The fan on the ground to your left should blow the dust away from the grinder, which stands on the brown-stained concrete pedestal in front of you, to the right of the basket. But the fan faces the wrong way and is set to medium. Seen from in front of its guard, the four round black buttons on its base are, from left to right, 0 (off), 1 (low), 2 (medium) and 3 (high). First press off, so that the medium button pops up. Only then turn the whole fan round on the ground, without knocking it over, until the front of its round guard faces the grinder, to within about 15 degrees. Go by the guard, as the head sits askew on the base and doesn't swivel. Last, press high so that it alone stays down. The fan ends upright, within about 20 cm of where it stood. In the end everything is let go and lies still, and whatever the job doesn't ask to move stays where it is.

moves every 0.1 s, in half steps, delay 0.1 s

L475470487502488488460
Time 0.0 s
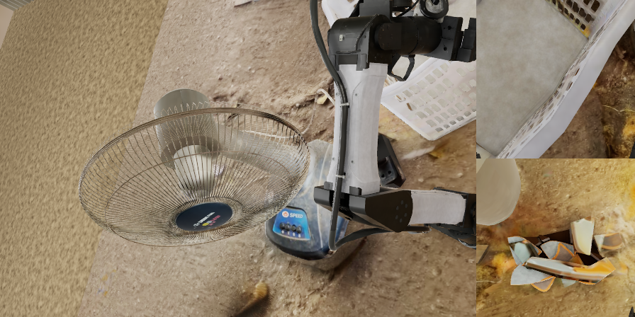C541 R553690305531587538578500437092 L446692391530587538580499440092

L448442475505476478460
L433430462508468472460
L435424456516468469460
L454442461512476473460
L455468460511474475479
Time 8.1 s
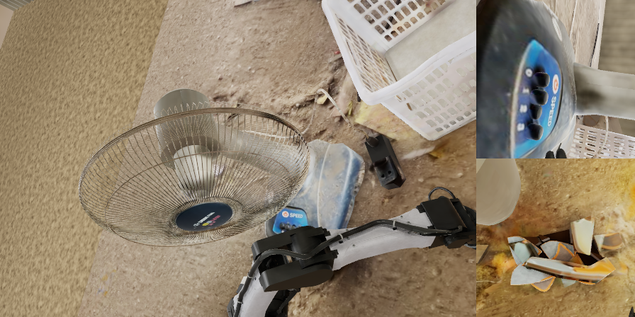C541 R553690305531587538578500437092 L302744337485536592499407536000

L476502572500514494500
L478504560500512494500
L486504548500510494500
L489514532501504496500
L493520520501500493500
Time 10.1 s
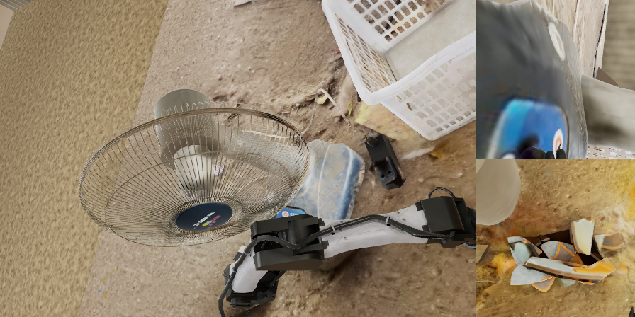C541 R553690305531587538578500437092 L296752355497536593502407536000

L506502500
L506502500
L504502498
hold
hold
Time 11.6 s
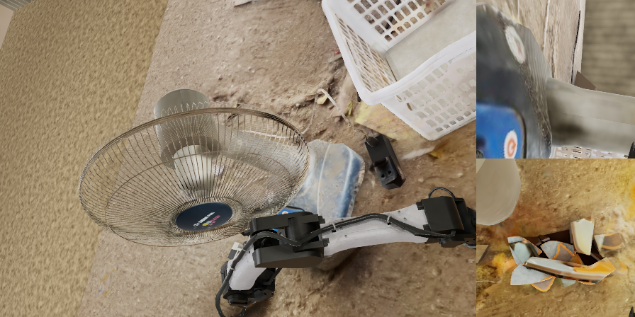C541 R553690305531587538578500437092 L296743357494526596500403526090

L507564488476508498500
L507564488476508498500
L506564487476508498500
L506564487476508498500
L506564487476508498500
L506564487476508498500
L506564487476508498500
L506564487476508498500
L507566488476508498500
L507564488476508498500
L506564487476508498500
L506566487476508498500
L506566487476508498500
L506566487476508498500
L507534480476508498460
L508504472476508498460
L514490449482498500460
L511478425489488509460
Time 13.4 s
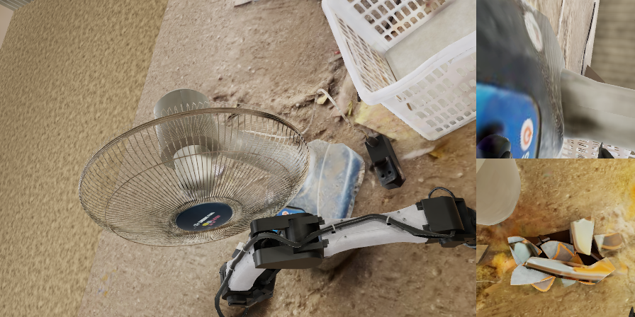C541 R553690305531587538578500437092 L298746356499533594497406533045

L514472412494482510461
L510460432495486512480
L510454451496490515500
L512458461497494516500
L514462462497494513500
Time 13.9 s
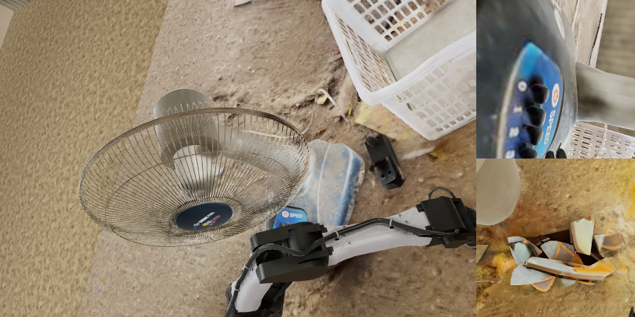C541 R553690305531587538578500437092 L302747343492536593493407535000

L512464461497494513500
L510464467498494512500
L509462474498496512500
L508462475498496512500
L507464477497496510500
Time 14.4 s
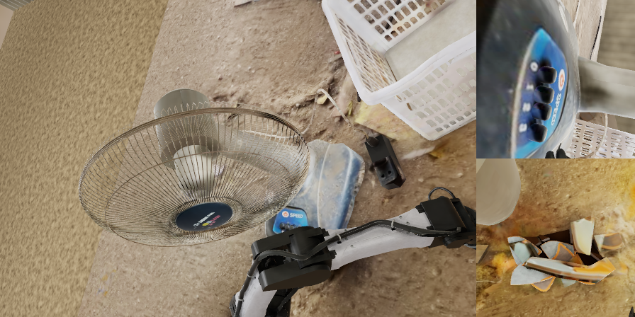C541 R553690305531587538578500437092 L305747338489536593493407535000

L505464475497494510500
L507462477497494510500
L503462481497496510500
L500464484497498510500
L498466490497498510500
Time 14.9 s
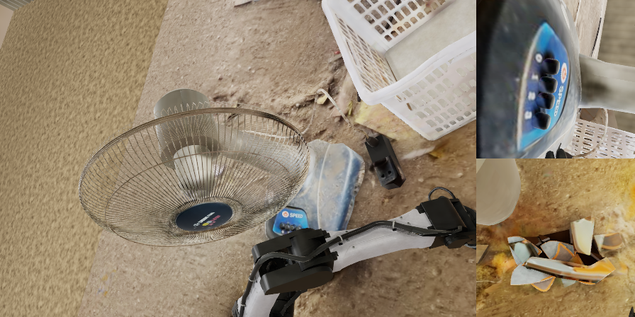C541 R553690305531587538578500437092 L306746335487536593493407535000

L496466489497498510500
L495466490497496510500
L495466490497496510500
L495470490498498509500
L497482495
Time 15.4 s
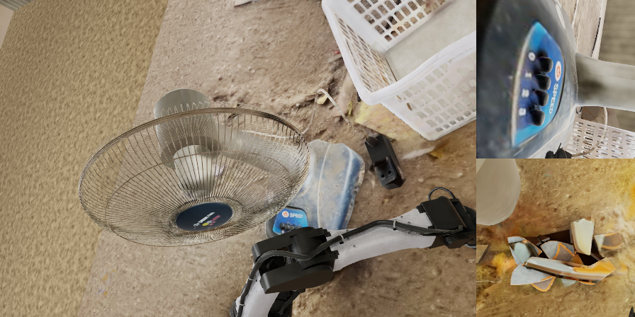C541 R553690305531587538578500437092 L306743335486536592495407536000

L497496497
L496496499
L496496499
L496496499
hold
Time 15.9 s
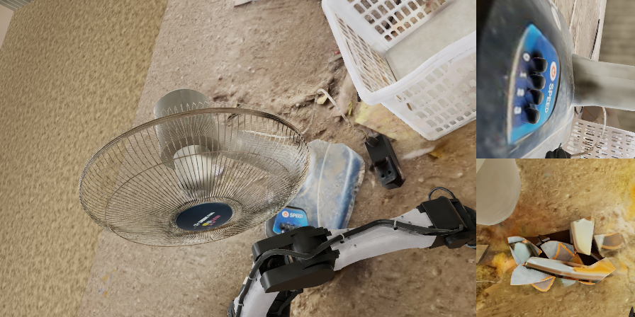C541 R553690305531587538578500437092 L306742334485537592496407536000

hold
hold
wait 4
L515464489496494505500
L531426479492490509500
L547390472491484514500
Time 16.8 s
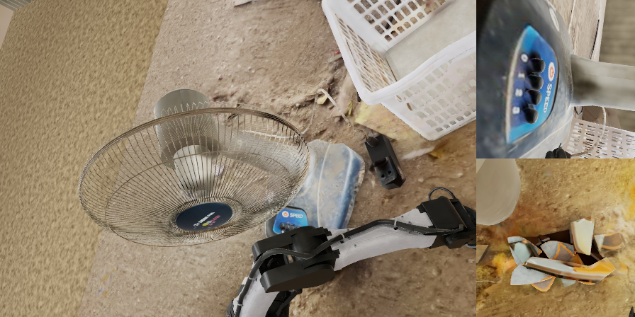C541 R553690305531587538578500437092 L307740333484537592497407537000

L556374471489480517500
L563382478490478512500
L567394483491478508500
L568400484492476509500
L568404487492474509500
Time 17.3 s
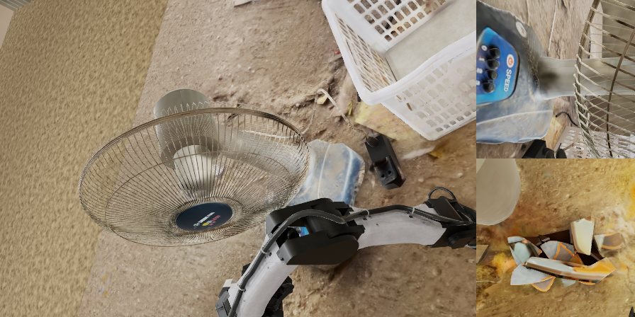C541 R553690305531587538578500437092 L317713327466540585506411544000

L572402492494474510500
L572402498495472509500
L572406508497474510500
L572408517499474510500
L571410531502478510500
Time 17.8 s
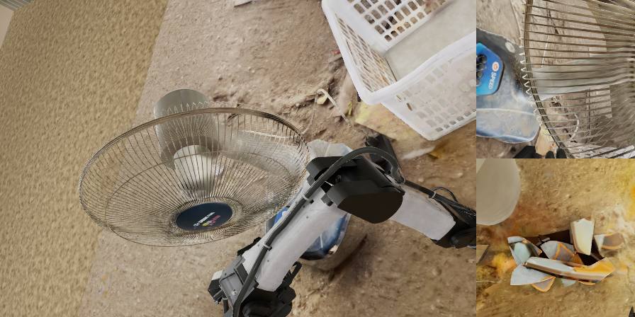C541 R553690305531587538578500437092 L332690325445541573511417554000

L570412541505480510500
L561424552508486506500
L552434559509488505500
L528454563510492503500
L517474569514496496500
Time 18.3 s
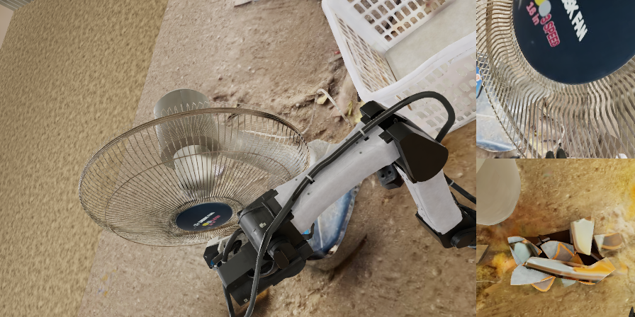C541 R553690305531587538578500437092 L345670333432534565519423561000

L502504562518496481500
L490522546518492473500
L497526550519494477500
L509526552520494483500
L516528553521492484500
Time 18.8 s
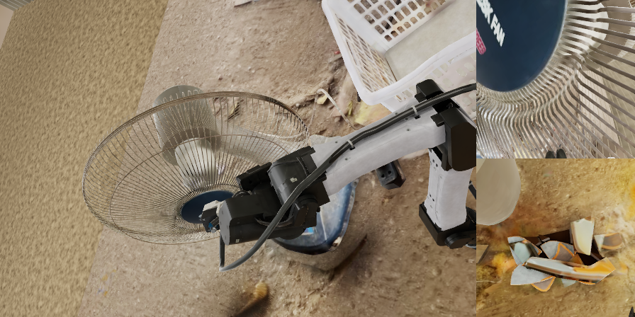C541 R553690305531587538578500437092 L349665346430529565523423560000

L518528557521492484500
L520528564521496484500
L517528564520494486500
L511528562517492486500
L505528556516488487500
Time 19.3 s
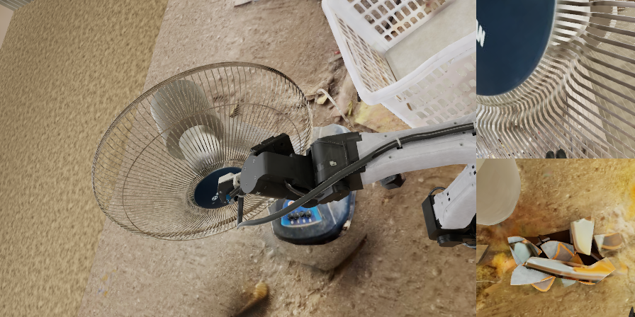C541 R553690305531587538578500437092 L356665359429522566526420555000

L494530550513482488500
L489530551512478489500
L483530548511476491500
L475530545508472491500
L468532544505468494500
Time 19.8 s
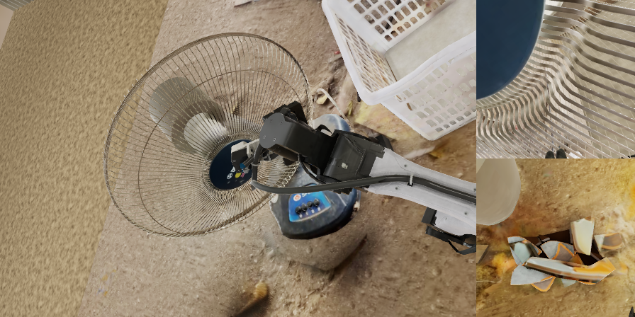C541 R553690305531587538578500437092 L362665373431516570528417547000

L464532548502466494500
L464536556502466494500
L461538559500466494500
L457542558498464493500
L455542554495462493500
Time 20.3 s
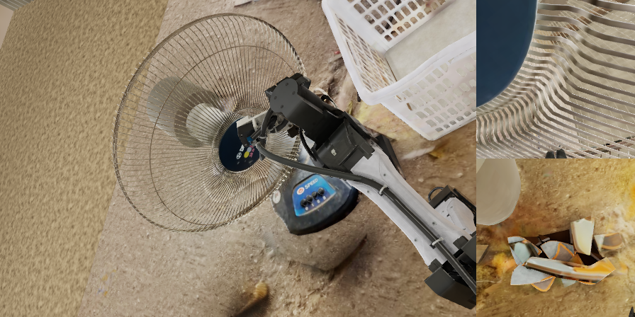C541 R553690305531587538578500437092 L363664386427511568528414543000

L452542551494460495500
L450542550492458494500
L447542550492458494500
L446540546492456494500
L444540542493456496500
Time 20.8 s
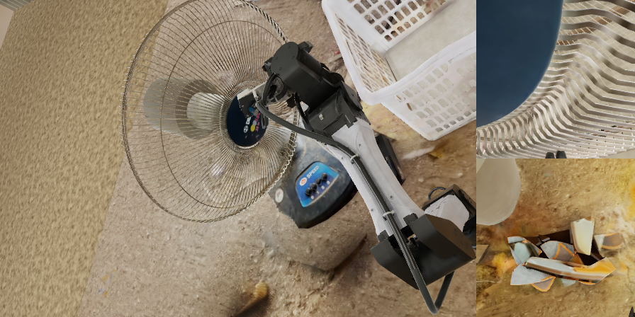C541 R553690305531587538578500437092 L361664400423511563524414544000

L444536539493454496500
L440532533494452498500
L500500500500500500500
L500500500500500500500
L505502481
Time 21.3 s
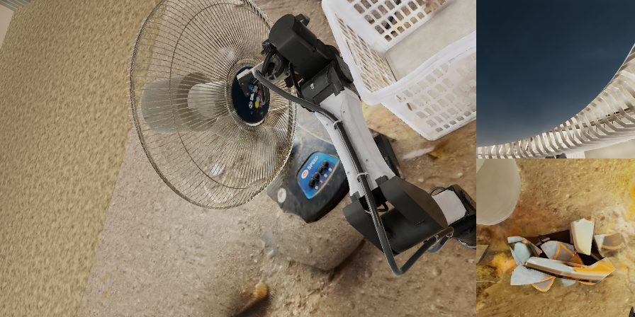C541 R553690305531587538578500437092 L358667410420514558520415549000

L499506492
L497518500
L494518500
L490526512494486498500
L485534524494474498500
L478536529494464498500
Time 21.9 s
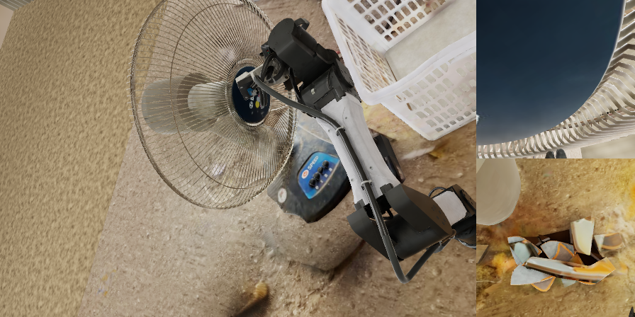C541 R553690305531587538578500437092 L358667409419514557520415549000

L475522523500458500500
L465510510504464501500
L458510506506474500500
L456510512504472498500
L453508515503468500500
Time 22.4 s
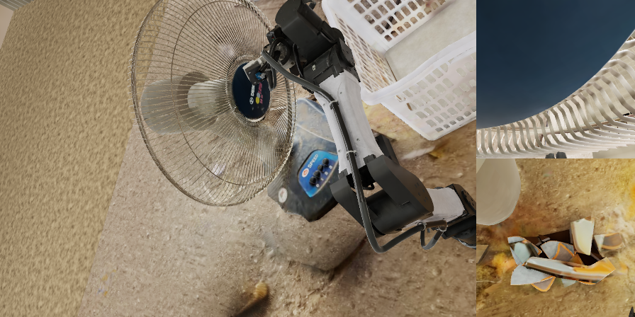C541 R553690305531587538578500437092 L357670416414516548514417553000

L449508520503462500500
L449508517502460501500
L447506513503458503500
L448506509503456503500
L457504495503462503500
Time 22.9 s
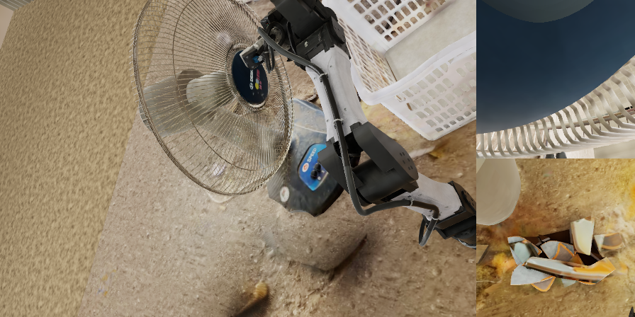C541 R553690305531587538578500437092 L352671426409517539508417555000

L464502480504468501500
L500500472503474503500
L532496472505476504500
L536494473505476504500
L536496452508486499500
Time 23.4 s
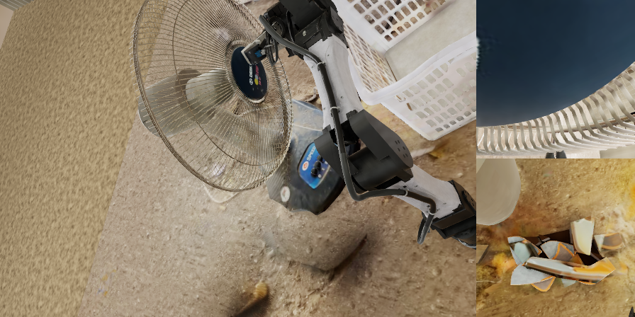C541 R553690305531587538578500437092 L352672426406517530503418557000

L531496429510494495500
L533496408512502492500
L530502405515504489500
L528518414512508486500
L525534424509510484500
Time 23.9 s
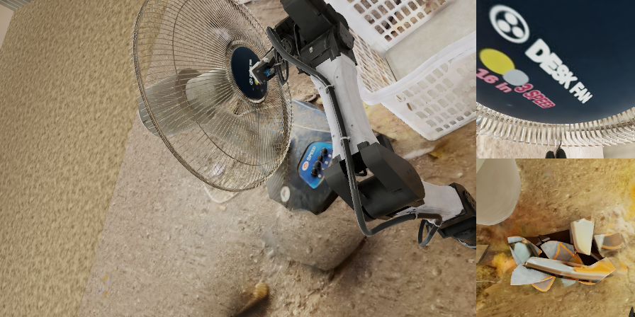C541 R553690305531587538578500437092 L357672410407521530499417556000

L518546429507510482500
L514548431507508482500
L507552430507506482500
L504558433508504481500
L501562433507504480500
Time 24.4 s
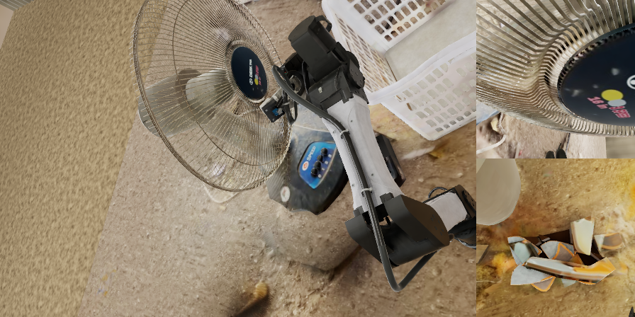C541 R553690305531587538578500437092 L361679394412530536495417555000

L502566436507504480500
L499570442508504478500
L497576445508504478500
L496580449507502477500
L487586463508504478500
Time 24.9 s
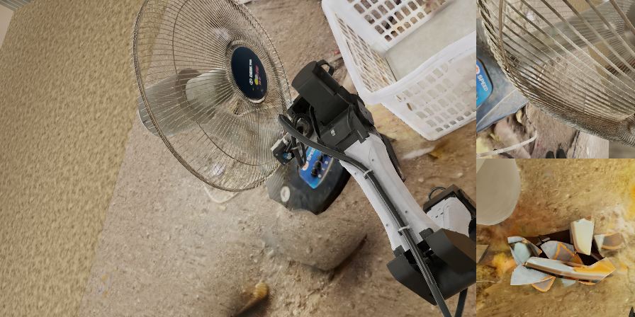C541 R553690305531587538578500437092 L359690379416538538485415551000

L478588473512502479500
L473588482514504480500
L471590497511508483500
L468586510513508488500
L466590516512508489500
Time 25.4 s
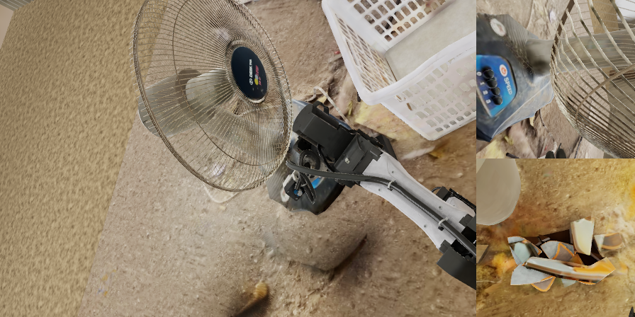C541 R553690305531587538578500437092 L352704371418542539474413541000

L469596518509508489500
L472604518508506491500
L475604518508506491500
L484606516508504491500
L496608515508504491500
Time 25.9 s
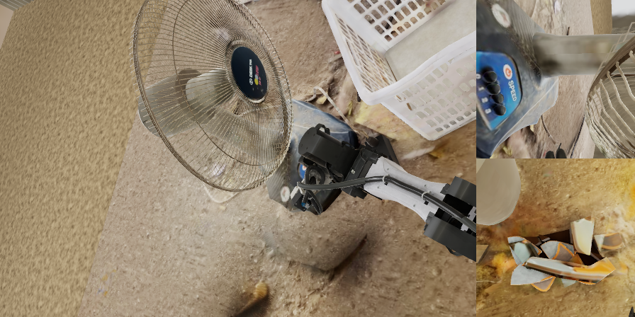C541 R553690305531587538578500437092 L344720374420540545474409534000

L502604513508502491500
L505582504506498490500
L513564503508498491500
L519552505510498495500
L523552507508498494500
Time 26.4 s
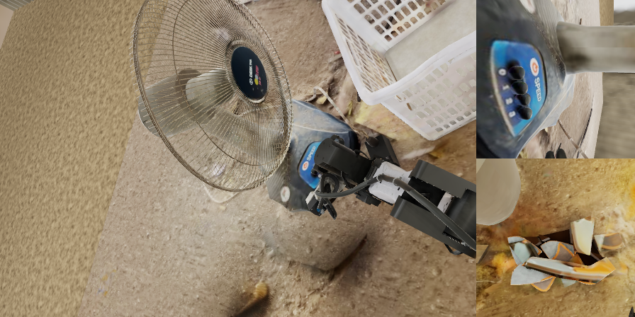C541 R553690305531587538578500437092 L343735377422539549473408530000

L523552507504498493500
L520542504505498494500
L514536499504496495500
L514534496504494495500
L515532497503494497500
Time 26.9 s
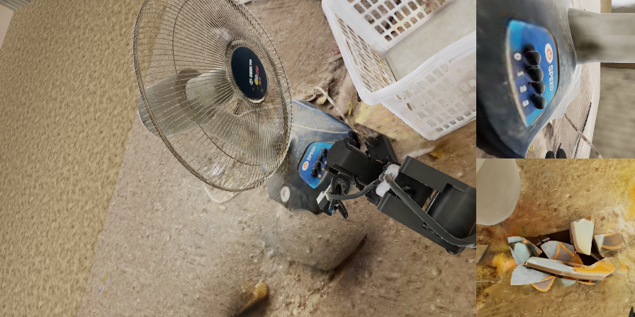C541 R553690305531587538578500437092 L346741379423538552473408527000

L514532496501494496500
L512532495501494496500
L509524492501494496500
L509520492501494496500
L506514492500494497500
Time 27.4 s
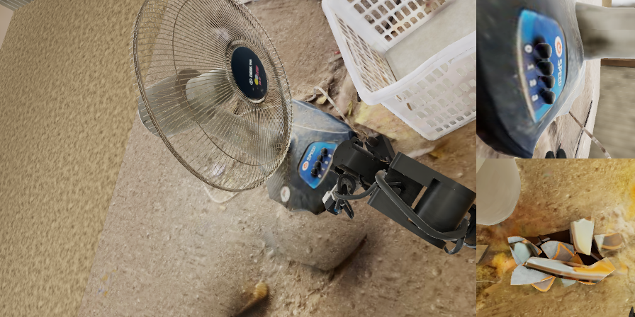C541 R553690305531587538578500437092 L348744380424537553473407526000

L506514492500494497500
L506514492500494497500
L506514492500494497500
L504510493
L500506494
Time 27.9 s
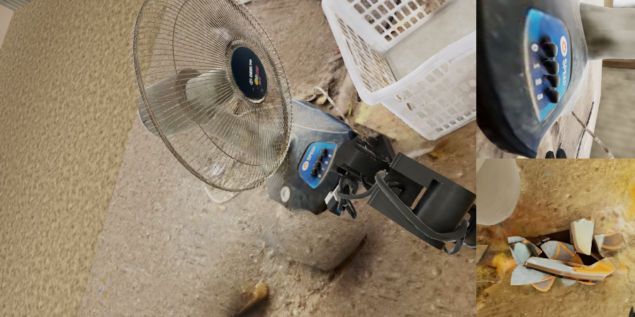C541 R553690305531587538578500437092 L348745379423538552472408526000

L500504497
hold
hold
hold
hold
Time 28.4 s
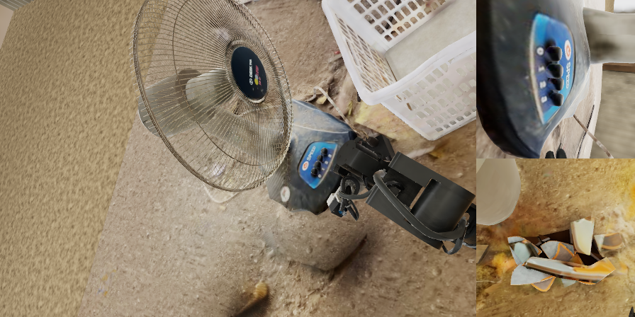C541 R553690305531587538578500437092 L348746379423538550471408525000

L482494521
L462488542
L445480559
L435462571506500505500
L439468566506500505500
L447476557505500504500
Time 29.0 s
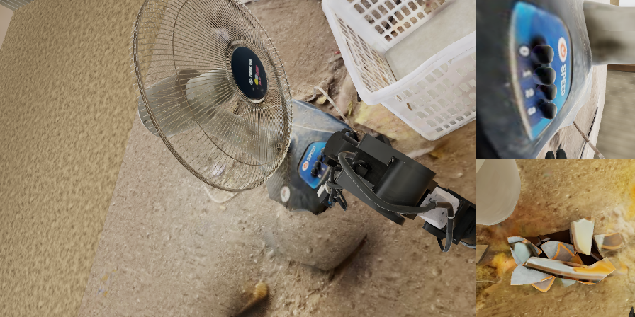C541 R553690305531587538578500437092 L341746387424541550469409527000

L453480547505500504500
L467480533503500505500
L474488525503500505500
L479496522503500505500
L479502522
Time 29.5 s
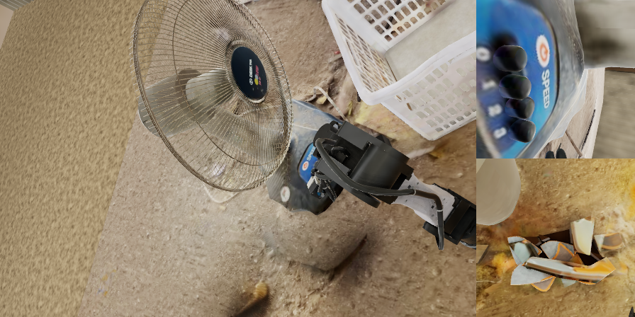C541 R553690305531587538578500437092 L335747393423540550470409527000

L480502520
L483494517
L486492514
L487494512
L487500512
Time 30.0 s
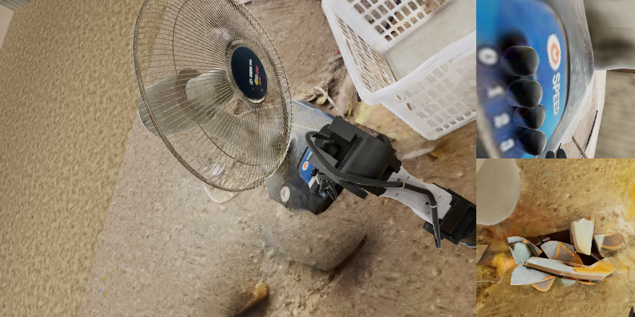C541 R553690305531587538578500437092 L334750394423540550470408527000

L489504509
L491498508
L492494506
L492492506
L492492506
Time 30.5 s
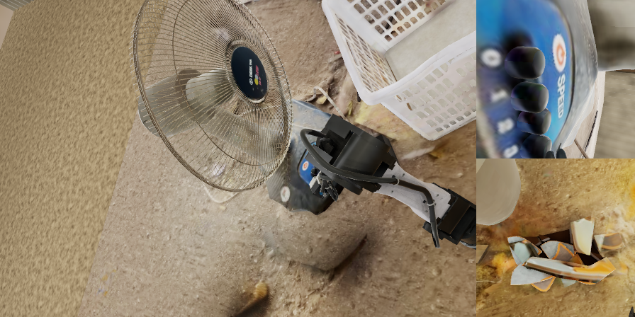C541 R553690305531587538578500437092 L334751395423539551470408526000

L492492506
L492492506
L492492506
L492492506
L495492506
L497496503
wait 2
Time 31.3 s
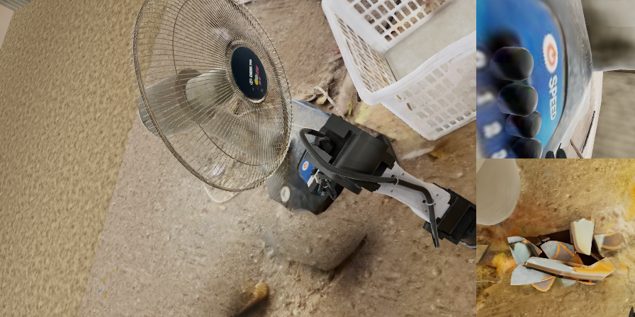C541 R553690305531587538578500437092 L333750396423538551471408525000

hold
L500500500500500500540
L500500500500500500540
L500500500500500500540
L509520492494500495540
L511526491494500492540
L514538486491500489524
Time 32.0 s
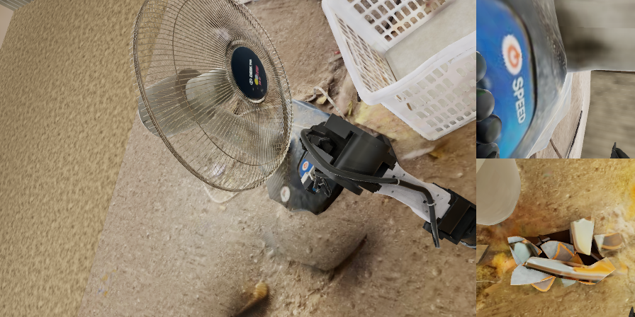C541 R553690305531587538578500437092 L331744398421531552476405521075

L516546484489502488509
L517552486488502487500
L517554486488502487500
L517554486488502487500
L517554486488502487500
L517554486488502487500
L517554486488502487500
L517554486488502487500
L517554486488502487500
L517554486488502487500
L517554486488502487500
L517554486488502487500
L517554486488502487500
L517554486488502487500
L517554486488502487500
L517554486488502487500
L517554486488502487500
L517554486488502487500
L524510481488502487500
L531466476488502487500
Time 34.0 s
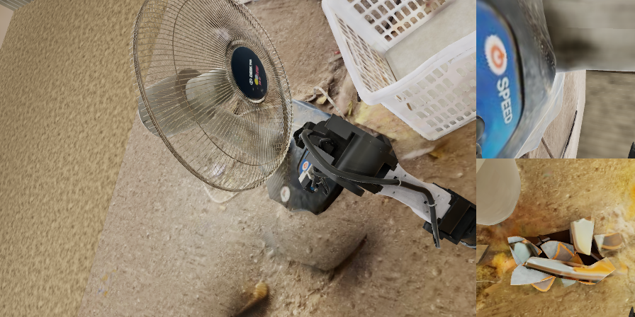C541 R553690305531587538578500437092 L330743398420531552476405520090

L550462456492500491500
L551454454506498502500
L550466453509496505500
L537490463
L528496466
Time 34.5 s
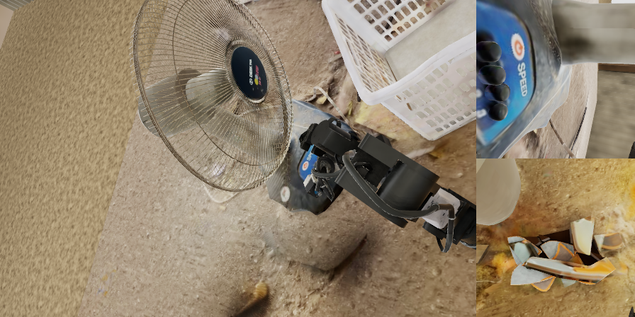C541 R553690305531587538578500437092 L339738390422538550472408525091

L527498468
L528500466
L523498470506496500500
L519500474506496500500
L515502476504496498500
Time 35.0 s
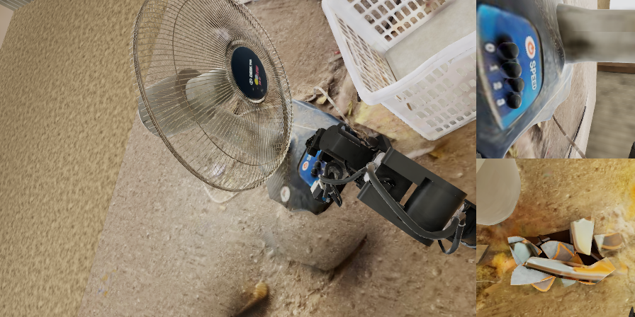C541 R553690305531587538578500437092 L344737385422537550472407525091

L515502476
L515502476
L514502478
L513504482
L509504486
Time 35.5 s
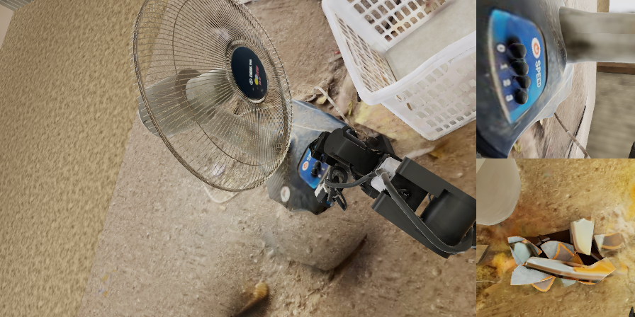C541 R553690305531587538578500437092 L346737382422537550472407525091

L506504490
L505504491
L506504492
L506504492
L504504493
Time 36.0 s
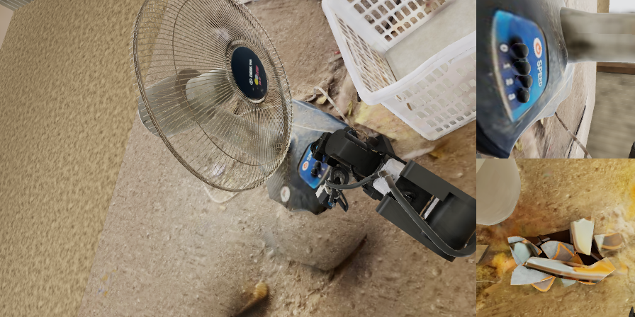C541 R553690305531587538578500437092 L347737381421537550472407524091

L501504496
hold
hold
hold
hold
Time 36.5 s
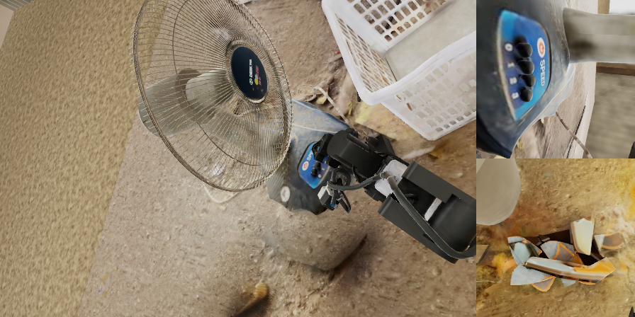C541 R553690305531587538578500437092 L347738381422537550471407523091

hold
hold
hold
hold
hold
hold
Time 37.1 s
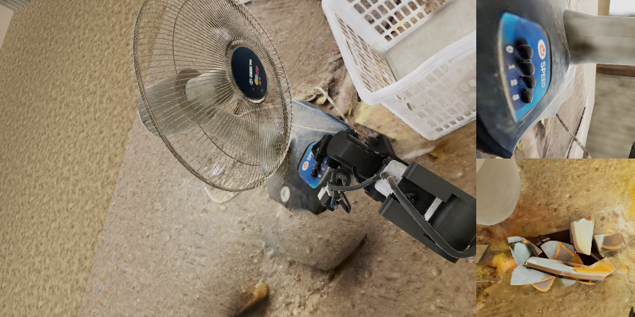C541 R553690305531587538578500437092 L347738381421537549471407523091

hold
hold
hold
